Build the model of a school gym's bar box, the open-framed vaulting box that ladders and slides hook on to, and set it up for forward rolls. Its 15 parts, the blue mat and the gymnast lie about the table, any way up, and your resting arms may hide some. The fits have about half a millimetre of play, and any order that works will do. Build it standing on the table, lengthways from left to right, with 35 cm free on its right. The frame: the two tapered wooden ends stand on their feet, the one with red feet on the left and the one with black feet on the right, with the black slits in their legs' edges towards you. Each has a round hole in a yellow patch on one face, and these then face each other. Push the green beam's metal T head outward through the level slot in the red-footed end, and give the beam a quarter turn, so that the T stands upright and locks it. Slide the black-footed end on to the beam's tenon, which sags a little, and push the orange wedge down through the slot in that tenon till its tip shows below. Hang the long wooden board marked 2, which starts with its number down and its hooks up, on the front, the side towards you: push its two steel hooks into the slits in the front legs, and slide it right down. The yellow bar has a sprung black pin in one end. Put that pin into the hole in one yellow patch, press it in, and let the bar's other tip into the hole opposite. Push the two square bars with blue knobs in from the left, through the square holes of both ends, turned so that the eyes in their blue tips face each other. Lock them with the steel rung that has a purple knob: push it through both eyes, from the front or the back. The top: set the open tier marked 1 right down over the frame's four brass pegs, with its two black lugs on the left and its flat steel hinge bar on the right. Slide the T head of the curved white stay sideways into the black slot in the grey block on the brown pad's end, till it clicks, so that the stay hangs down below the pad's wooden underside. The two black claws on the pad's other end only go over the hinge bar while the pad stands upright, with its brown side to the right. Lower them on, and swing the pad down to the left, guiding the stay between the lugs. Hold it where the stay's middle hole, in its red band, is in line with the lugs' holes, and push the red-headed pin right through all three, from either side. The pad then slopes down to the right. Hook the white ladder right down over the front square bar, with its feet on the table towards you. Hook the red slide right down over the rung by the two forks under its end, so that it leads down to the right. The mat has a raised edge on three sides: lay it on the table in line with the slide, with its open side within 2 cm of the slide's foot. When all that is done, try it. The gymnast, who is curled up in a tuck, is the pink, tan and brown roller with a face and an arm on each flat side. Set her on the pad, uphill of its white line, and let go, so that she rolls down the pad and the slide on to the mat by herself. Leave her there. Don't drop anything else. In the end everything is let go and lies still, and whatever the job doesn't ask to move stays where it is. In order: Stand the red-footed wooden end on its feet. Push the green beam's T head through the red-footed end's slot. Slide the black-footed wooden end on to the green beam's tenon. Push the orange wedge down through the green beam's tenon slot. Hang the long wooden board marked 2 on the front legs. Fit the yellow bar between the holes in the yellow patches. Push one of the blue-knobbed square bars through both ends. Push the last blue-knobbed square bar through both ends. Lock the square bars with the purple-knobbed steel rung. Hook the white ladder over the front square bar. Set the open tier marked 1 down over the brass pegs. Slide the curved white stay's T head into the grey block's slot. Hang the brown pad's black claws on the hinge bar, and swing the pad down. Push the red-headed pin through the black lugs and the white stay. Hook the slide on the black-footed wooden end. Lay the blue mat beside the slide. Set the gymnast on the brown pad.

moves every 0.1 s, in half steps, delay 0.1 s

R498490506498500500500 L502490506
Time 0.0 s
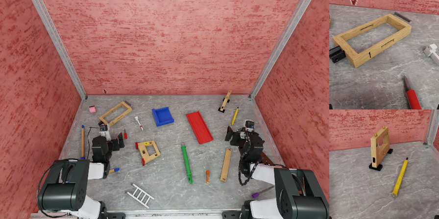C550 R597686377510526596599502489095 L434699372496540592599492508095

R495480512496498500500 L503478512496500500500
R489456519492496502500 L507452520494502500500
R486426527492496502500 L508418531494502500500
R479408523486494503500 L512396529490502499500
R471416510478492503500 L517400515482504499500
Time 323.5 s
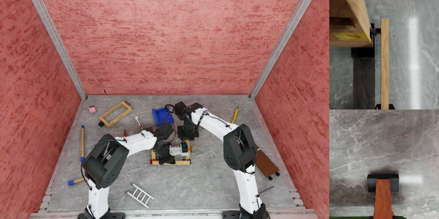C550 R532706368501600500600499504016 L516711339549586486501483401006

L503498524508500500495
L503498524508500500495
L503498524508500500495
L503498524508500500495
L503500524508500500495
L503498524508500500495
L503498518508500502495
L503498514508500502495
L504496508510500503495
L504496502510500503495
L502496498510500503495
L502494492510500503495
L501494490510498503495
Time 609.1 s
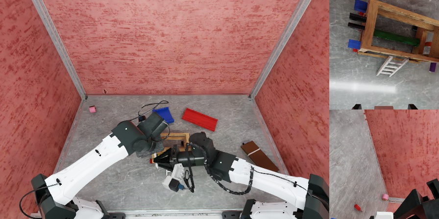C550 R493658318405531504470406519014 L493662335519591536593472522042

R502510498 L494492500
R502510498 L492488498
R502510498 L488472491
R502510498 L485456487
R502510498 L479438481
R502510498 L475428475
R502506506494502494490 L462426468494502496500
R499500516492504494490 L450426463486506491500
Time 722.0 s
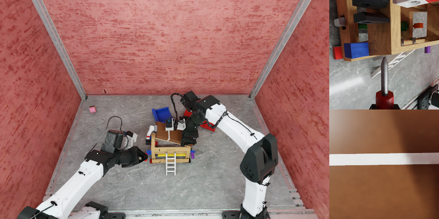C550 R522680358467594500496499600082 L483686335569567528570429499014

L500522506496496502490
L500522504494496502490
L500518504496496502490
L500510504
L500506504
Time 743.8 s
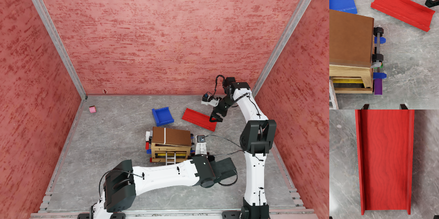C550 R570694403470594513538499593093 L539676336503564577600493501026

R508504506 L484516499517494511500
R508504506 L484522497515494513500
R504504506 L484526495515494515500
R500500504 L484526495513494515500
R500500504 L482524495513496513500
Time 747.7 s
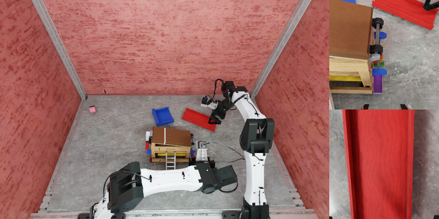C550 R570702405469594514538499592093 L540682335501560580600496502027

R478528505 L486496501510498507500
R482524505 L486496501510498507500
R484520503 L488496499508498506500
R484522499 L490494499506498506500
R482524497 L490494499506498506500
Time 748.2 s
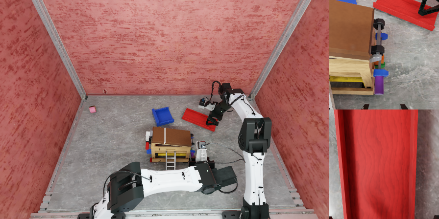C550 R568706406468594515538498592093 L540682335500559581600497502027

R482524497 L490494499506498506500
R484518499 L490494499506498506500
R486512499 L490494499506498506500
R488508497 L490494501506498506500
R488506495 L492496502504498504500
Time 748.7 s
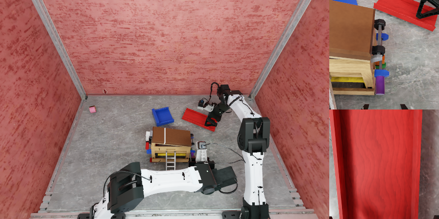C550 R567709407468594515538498592093 L539682335500559581600498502027

R488506495 L494498502
R488506495 L496498500
R488506495 L496498500
R488506493 L496498502
R490506493
R494504496
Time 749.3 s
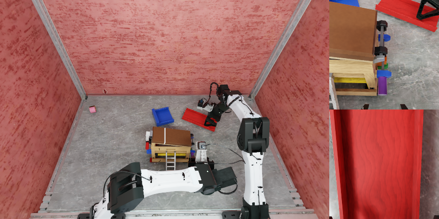C550 R566709407468594515538498592093 L539682335498558582600499503027

R496502498
R496502498
R496502498
R496502498
R496502498
R496502498
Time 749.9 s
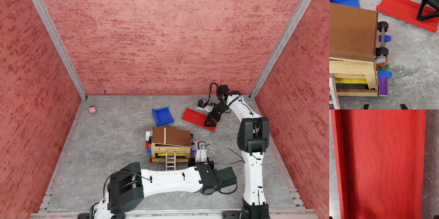C550 R566709406468594514538499592093 L538681335498557582600499503027

R496502498
hold
hold
R504502498
R504502498
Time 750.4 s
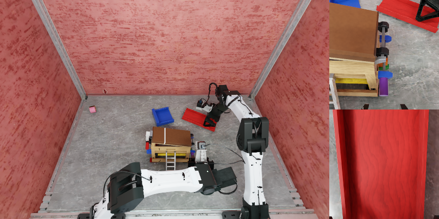C550 R565709406468594514538499592093 L538681335498557582600499503027

hold
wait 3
R504498500
R506500500
R508500500
R510500503
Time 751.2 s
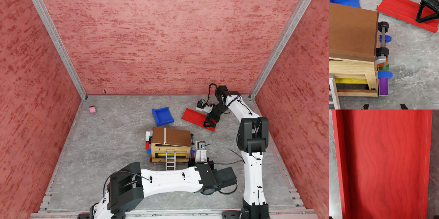C550 R565710406469594513538499592093 L538681335498557582600499503027

R512500503
R512500503
R506506502
R502508504
R500510506
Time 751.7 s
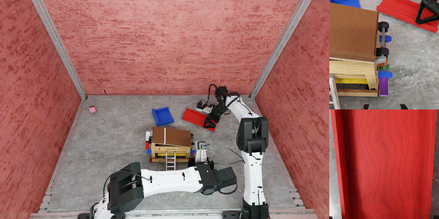C550 R565712405469594513538500592093 L538681335498557582600499503027

R500512506
R500516506
R500520504
R496524502
R494524502
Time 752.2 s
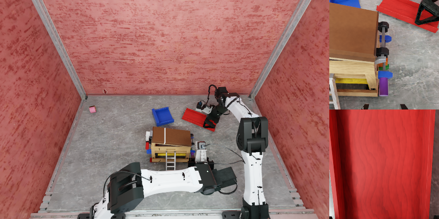C550 R565713406469594515538498592093 L538681335498557582600499503027

R496518502
R496512502
R498508502
R498506502
R498506500
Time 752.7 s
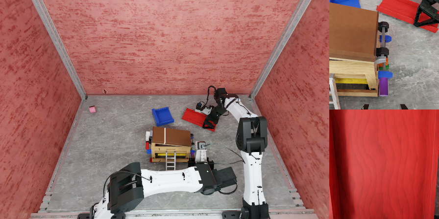C550 R565715406469594515538498592093 L538681335498557582600499503027

R498506500
R498506500
R498506500
R498506500
R498506500
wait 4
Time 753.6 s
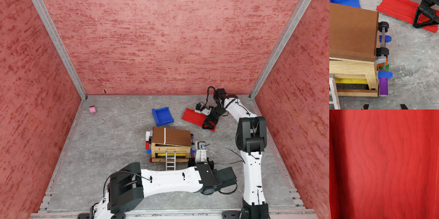C550 R564716406469594514538499592093 L538681335498557582600499503027

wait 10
R500498502500500500460
R500498502500500500460
R500498500500500500460
R500498500500500500460
R500498500500500500460
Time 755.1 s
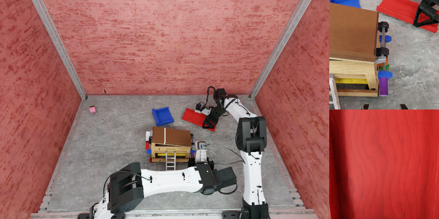C550 R564716406469594514538499592084 L538681335498557582600499503027

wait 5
R500490500
R500480500
R500462496
R498446492498500504490
R500432468493502510490
R501420446491502518490
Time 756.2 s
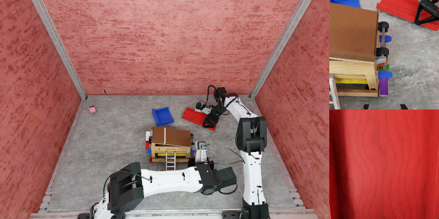C550 R565713406469594513538500592084 L538681335498557582600499503027

R512416425486502529490
R519406415486498541490
R519416439492500538490
R535432448498490540490
R543448446500480544490
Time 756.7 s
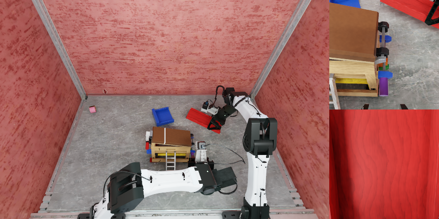C550 R569705396458590506540513591084 L538681335498557582600499503027

R548460433508470544490
R552464423516464543490
R530468434516470533490
R504460430523468525490
R492456421529468522490
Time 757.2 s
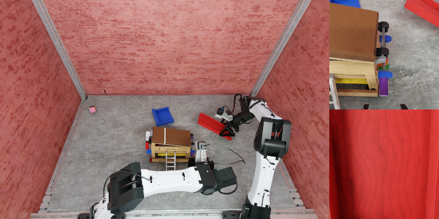C550 R581706385442581499526519595084 L538681335498557582600499503027

R487456415531468520490
R488462423531474518490
R493470440529480514490
R491478445523484513490
R488478455519486511490
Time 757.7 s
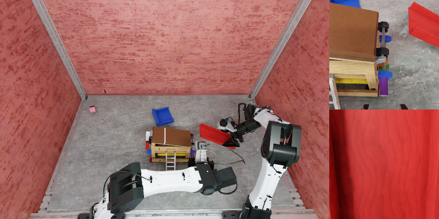C550 R580705370438578497508510599084 L538681335498557582600499503027

R490478461517490511490
R491476473513494511490
R491474475511496511490
R491474479509496511490
R489476473509498511490
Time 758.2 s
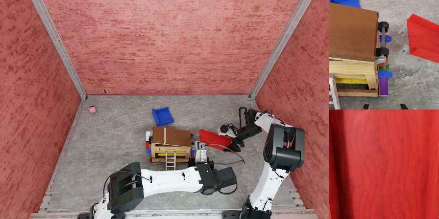C550 R579706365438578498502504600084 L538681335498557582600499503027

R489476473507498510490
R490476471507498510490
R491476475507498510490
R491478477505500510490
R493476484505500510490
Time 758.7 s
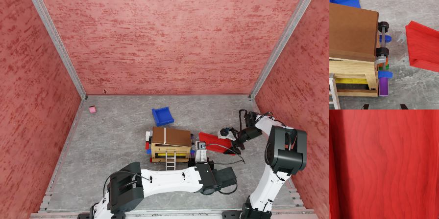C550 R578706361438578498499502600084 L538681335498557582600499503027

R493476488505502510490
R493476490503502510490
R493474488503502510490
R493474488503502510490
R493474488503502510490
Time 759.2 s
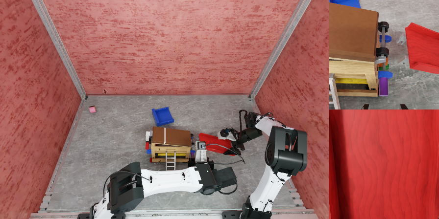C550 R578706360438578498498501600084 L538681335498557582600499503027

R493474488503502510490
R493476488503502510490
R493476488501502510490
R493478490501502510490
R492482492499502510490
R495482490500502508490
R495484490500502508490
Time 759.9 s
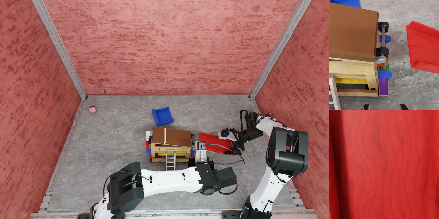C550 R578705360437577500498499600084 L538681335498557582600499503027

R495484490500502508490
R495484490500502508490
R495484490500502508490
R495484490500502508490
R495486490500500506490
R494490492
R494494492
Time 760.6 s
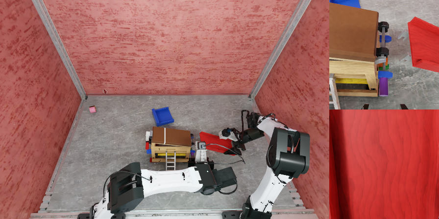C550 R578704360435576501499498600084 L538681335498557582600499503027

R496498494
R496498494
R496498494
R496500494
R496500494
R492502494
R486502495
R484502495
R482504499496500500490
R478506503
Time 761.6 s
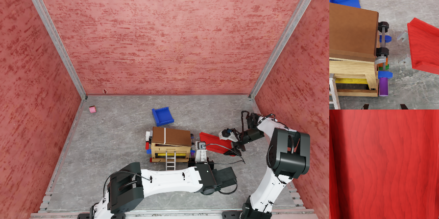C550 R578704359434575500499499600084 L538681335498557582600499503027

R478506503
R478508503
R480508503
R480506505
R480508505500502498490
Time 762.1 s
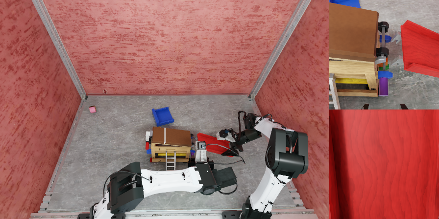C550 R575705358434575499499501600084 L538681335498557582600499503027

R480510505
R482514505
R486514507
R488514507
R488514507
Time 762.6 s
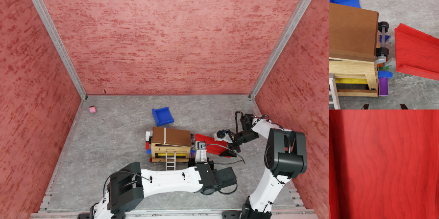C550 R572706358435576499499501600084 L538681335498557582600499503027

R488512505
R490510505
R492508506
R492508504
R492506504
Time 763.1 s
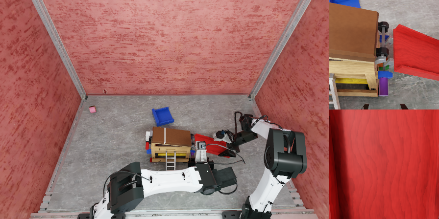C550 R572707359435576500500500600084 L538681335498557582600499503027

R492506502
R492506504
R492506504
R492506504
R492506504
R492506502
R494506502
R498506502
R498506502
R498506500
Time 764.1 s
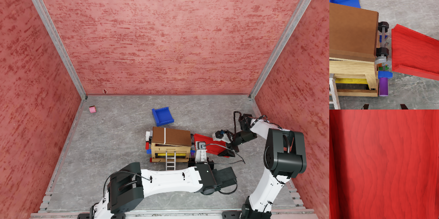C550 R571707359435576500500500600084 L538681335498557582600499503027

R498506500
R498506500
R498506500
R498506500
R498506500
R500506500
R500504498
R500504498
R500504498
R500504498
R500504498
R500504500
R500504500
hold
hold
R500504500
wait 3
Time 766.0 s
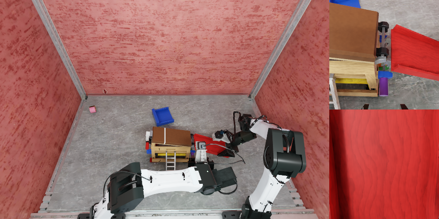C550 R571708359435576500500500600084 L538681335498557582600499503027

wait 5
R500502502
R500504502
R498508500
R498508500
R496512500
R496518498
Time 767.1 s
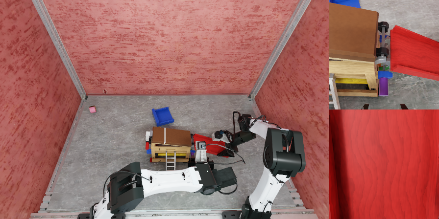C550 R571709359435576500500500600084 L538681335498557582600499503027

R496516496
R498512496
R500506498
R502504498
R502504498
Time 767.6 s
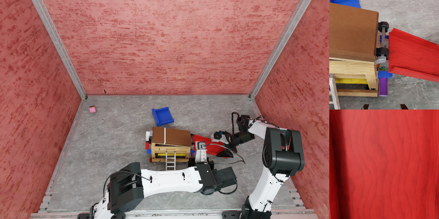C550 R570710359435576500499500600084 L538681335498557582600499503027

R502504496
R502504496
R502504496
R502504496
R502504496
R502502496
R502502498
R502502498
R502502498
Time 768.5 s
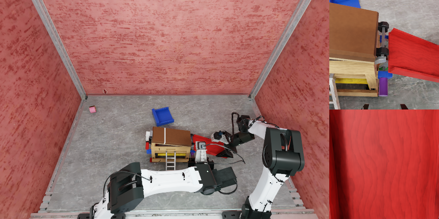C550 R570711359435576500500500600084 L538681335498557582600499503027

R502502498
hold
R502502498
hold
R502502498
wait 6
R502500498500500500514 L488490499502500498521
R502500500500500500511 L474480499502498498521
R502498500500500500510 L450464499504496496512
L430442500506494492500
L432438502508492492500
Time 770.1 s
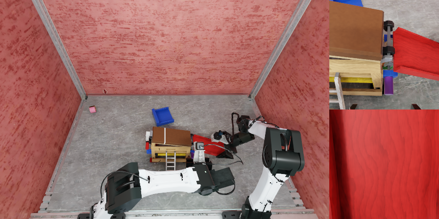C550 R570711359435576500500500600093 L535681334498557582600500503047

L429438512509490490500
L421448522508486494500
L410456525506484498500
R502494502 L412452535504482496500
R504492502 L415450543504482496500
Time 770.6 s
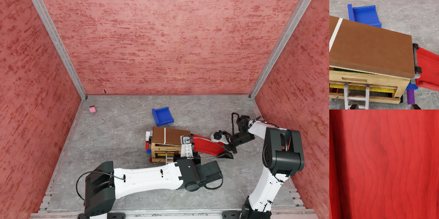C550 R570711359435576500500500600093 L524671336497555583600494508047

R506490502 L419458546502482498500
R512482505 L429468554498482502500
R520476507 L439474561492482504500
R526472509 L450478563490484503500
R528464508 L464482570486488501500
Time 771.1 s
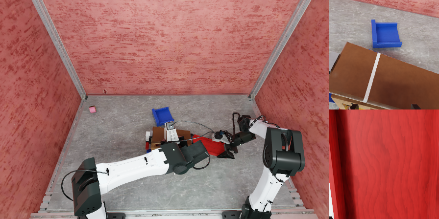C550 R571709359434575499500502600093 L508662348486555583597490524047

R526458503506500498500 L476500573482490503500
R526454501 L482516575478492505500
R518440501506504498500 L486528575476496505500
R514422505508506498500 L488532575476498503500
R508410506510510499500 L490534576476500501500
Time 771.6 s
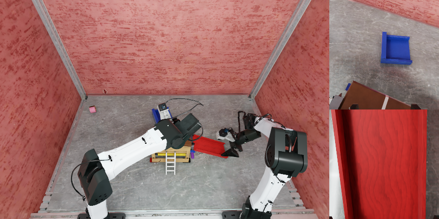C550 R575704359434575499502502600093 L502659365477560577593490535047

R500398504510514499500 L492540576476500501500
R492392500508518500500 L494548574474502501500
R486388497508522502500 L494552572474504499500
R480386493508522506500 L492558568474506499500
R477386487508524508500 L490564564474508497500
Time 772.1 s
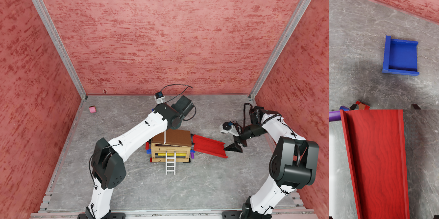C550 R575690360435576507509498600093 L499664380474567569591494540047

R471386484507522510500 L492566564476508497500
R474412491507516510500 L500550542480508497500
R473412486507514510500 L502554540482510495500
R471410480507516512500 L500560538480512495500
R467396474509516513500 L497570550478512493500
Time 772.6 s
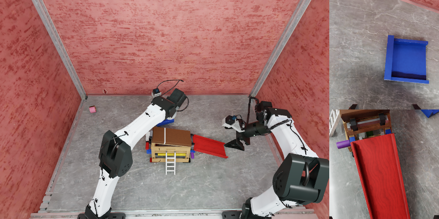C550 R573674356435574517523498597093 L495674392475576560592499540047

R473408482513512513500 L500558542484508493500
R473408478513512513500 L502560536484510493500
R472412470509514515500 L508560529484512491500
R468402462511514517500 L508564536485514489500
R471414472513510513500 L508552531488510491500
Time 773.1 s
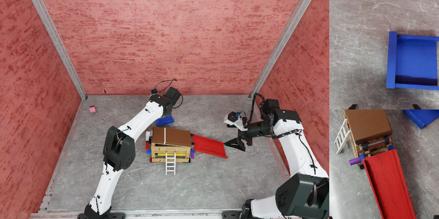C550 R570663352435572524531497595093 L492684398477581553592502538047

R472414468513510515500 L505544524490510491500
R470418462511510517500 L509534519492510492500
R468410454511512519500 L513532519493510490500
R474420463513508515500 L511530517494508492500
R476424465513508515500 L509526513496506494500
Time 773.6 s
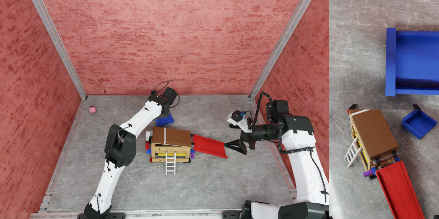C550 R566651344433568530540498592093 L491691401480585549594502534047

R478436469509506515500 L512516509498504494500
R478440467509506515500 L512512509498504494500
R478440469511504513500 L510514507498504494500
R479442473513502511500 L510512507498504494500
R483452483514500509500 L510514507498502494500
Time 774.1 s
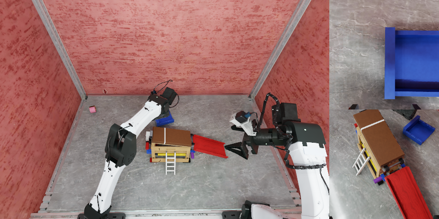C550 R563643336431564535546500589093 L491693402482586548594502533047

R487456487514500509500 L510514507498502494500
R487460487514500509500 L508514506498502496500
R487458485516500509500 L508514506498502496500
R487456485516498509500 L508514506498502496500
R485458485516498509500 L508514506498502494500
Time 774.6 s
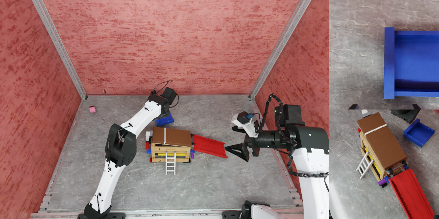C550 R562640334431562537548501588093 L491693402482586548594501533047

R487460487514498507500 L508514506498502496500
R488462491516498507500 L508512506
R488464495516496505500 L506510504
R490468497516496505500 L506508504
R490468499516496505500 L506506504
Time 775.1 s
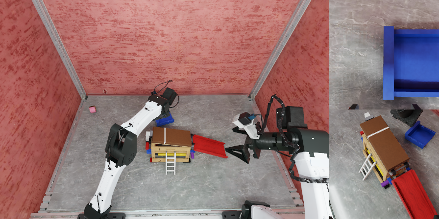C550 R561638332430561537549502587093 L492694402482586548594501533047

R490468499516496505500 L506506504
R490470499516496505500 L506506504
R490470499516496505500 L506506504
R490470499516496503500 L506506504
R490470499516496503500 L506506504
R490470499516496503500 L504504504
R492470502516496503500 L502502504
R494470502518496503500
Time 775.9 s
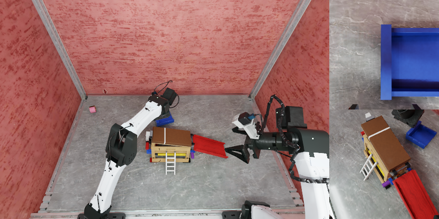C550 R561638332430561537549503587093 L492695402483586547595500532047

R494470502518496503500
R492468502518496503500
R492470502518496503500
R494470502518496503500
R494470502518496503500
R492470502518496503500
R494470502516496503500
R494470502518496503500
R494470502518496503500
R492470502518496503500
R494470502518496503500
R494470502518496503500
R492470502518496503500
R494470502518496503500 L495522514
R494470502518496503500 L492546530
R494470502518496503500 L488566541
R494470502518496503500 L488572541
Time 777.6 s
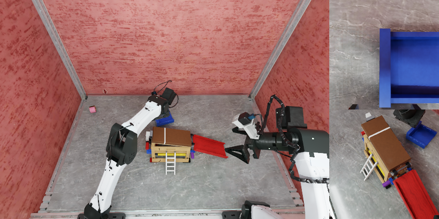C550 R561638331430561537549503587093 L492698405483586548595500533047

R494470502518496503500 L494552532
R494470502518496503500 L502534528
R494470502518496503500 L507522524504504496500
R494470502518496503500 L507516520504502496500
R494472502516498503500 L501522516
